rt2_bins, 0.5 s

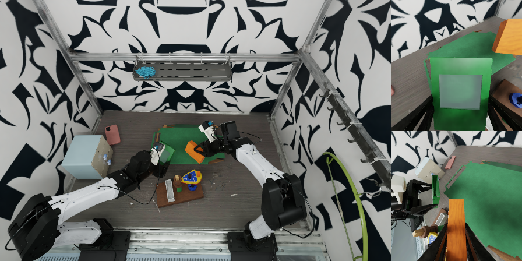R 344 -78 201, 25 79 -57, 65 -57 -50, 26. L 317 96 158, 76 -34 -55, -48 -87 -13, 86. Camera -114 -63 914, 62 0 -78, 1 -100 1

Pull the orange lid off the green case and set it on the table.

0 86 97 105 103 112 112 213 128 128 128 128 128 128 128
